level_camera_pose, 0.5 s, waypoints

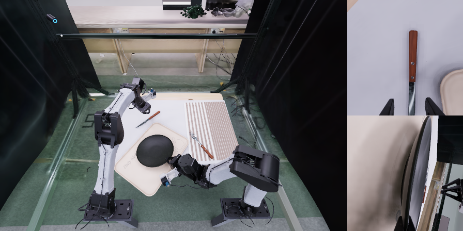R -17 778 348, -67 47 58, -37 -88 29, 4. L -160 738 653, 22 94 26, 73 1 -68, 37. Camera 825, 1 77 64, 100 -1 0
R496694337433547558463412529004 L460685413522594526573501432037

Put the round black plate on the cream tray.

R493697335429545554463411527000 L462686413524594523572499430036
